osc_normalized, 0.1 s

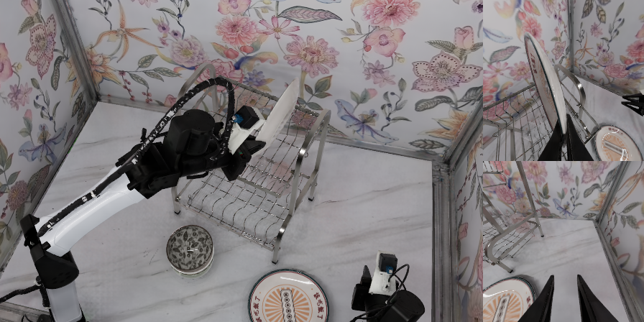R 251 -355 186, 92 9 -38, 10 -100 -1, 32. L 354 -63 431, 66 -67 -34, -73 -67 -12, 5. Camera -251 -175 1204, 58 14 -80, 24 -97 0

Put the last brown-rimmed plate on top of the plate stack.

[0.000, 0.000, 0.000, 0.000, 0.000, 0.000, 0.30, 0.001, 0.001, 0.002, 0.000, 0.000, 0.000, 1.00]
